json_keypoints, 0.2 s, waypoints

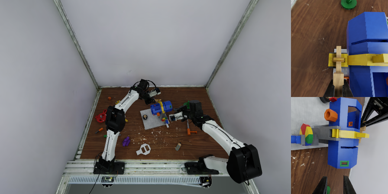R 342 -158 173, 61 52 -60, 60 20 77, 26. L 462 -4 148, 18 -63 -76, -96 -27 0, 13. Camera -130 49 910, 64 2 -77, 0 -100 -2
{"right": {"points": [268.6, -219.9, 245.2, 327.6, -162.6, 154.8, 355.4, -153.4, 190.6]}, "left": {"points": [440.4, 70.7, 239.0, 445.6, -9.0, 148.0, 477.7, 0.1, 147.9]}}

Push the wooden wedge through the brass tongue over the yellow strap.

{"right": {"points": [269.7, -220.2, 245.6, 328.4, -163.0, 155.0, 356.3, -153.8, 190.7]}, "left": {"points": [440.4, 68.7, 239.0, 441.4, -12.2, 148.0, 482.0, -0.7, 147.9]}}
